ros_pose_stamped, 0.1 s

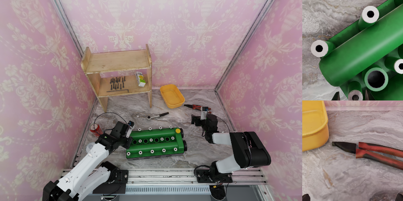R 380 -289 89, 90 3 -44, 2 -100 -2, 95. L 188 211 114, 40 -20 -89, -45 -89 0, 30. Camera -122 66 885, 63 0 -77, 0 -100 0
right_pose: {position: {x: 0.3798, y: -0.2894, z: 0.0887}, orientation: {x: -0.849, y: -0.005, z: -0.529, w: 0.015}}
right_gripper: {position: 0.0948}
left_pose: {position: {x: 0.1882, y: 0.2106, z: 0.1135}, orientation: {x: 0.947, y: -0.225, z: 0.225, w: 0.052}}
left_gripper: {position: 0.0297}

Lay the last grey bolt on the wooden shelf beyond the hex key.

right_pose: {position: {x: 0.3799, y: -0.2892, z: 0.0889}, orientation: {x: -0.848, y: -0.005, z: -0.529, w: 0.015}}
left_pose: {position: {x: 0.1798, y: 0.2125, z: 0.1076}, orientation: {x: 0.948, y: -0.230, z: 0.212, w: 0.050}}
left_gripper: {position: 0.0303}
